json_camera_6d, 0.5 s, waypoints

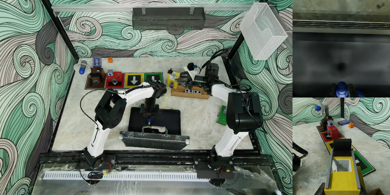R 186 -116 908, -88 -20 42, 41 -78 48, 34. L 19 125 915, -2 74 67, 100 6 -4, 15. Camera 888, -2 -52 -85
{"right": {"position": [0.186, -0.116, 0.908], "rotation": [-0.231, -0.594, -0.771, 0.407, -0.778, 0.478], "gripper": 0.034}, "left": {"position": [0.019, 0.125, 0.915], "rotation": [0.070, -0.668, 0.740, 0.997, 0.063, -0.038], "gripper": 0.015}}

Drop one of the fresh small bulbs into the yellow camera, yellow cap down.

{"right": {"position": [0.186, -0.116, 0.908], "rotation": [-0.230, -0.593, -0.772, 0.407, -0.779, 0.477], "gripper": 0.018}, "left": {"position": [0.072, -0.034, 0.846], "rotation": [0.186, -0.945, 0.269, 0.957, 0.112, -0.268], "gripper": 0.000}}
